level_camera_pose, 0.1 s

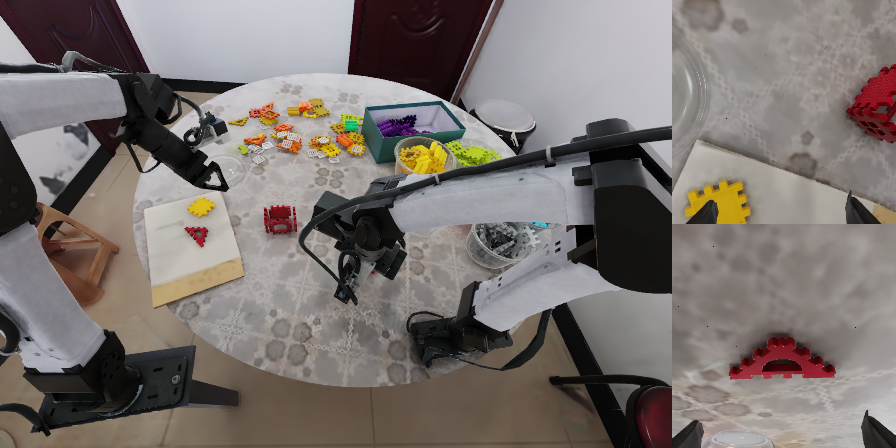R 114 514 285, 17 94 31, -86 -1 51, 91. L -249 462 436, 43 89 15, 73 -25 -63, 71. Camera 563, 6 81 58, 100 -8 0
R529629321517594531414499551091 L438615359543589515573475437071

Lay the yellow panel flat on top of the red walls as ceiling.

L426618360511599508587495452070
